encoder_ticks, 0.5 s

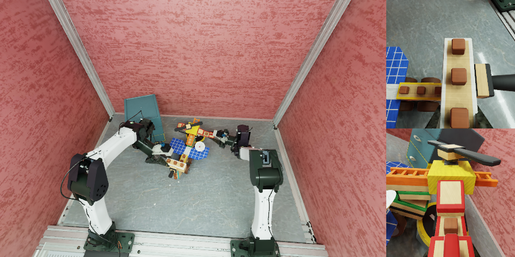R joints 4 130 77 35 -62 -44, 519 -119 116, 38 91 -16, 84 -26 47, 31. L joints -15 108 91 -73 50 91, 306 86 175, -23 -74 -63, -96 29 1, 31. Camera -78 -48 896, 63 3 -77, 6 -100 1
2091,3526,2925,2447,1341,1544,31,1872,3280,3085,1212,2622,3087,31

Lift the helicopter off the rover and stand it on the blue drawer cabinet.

2078,3593,2998,2375,1285,1726,0,1872,3280,3085,1212,2622,3087,0
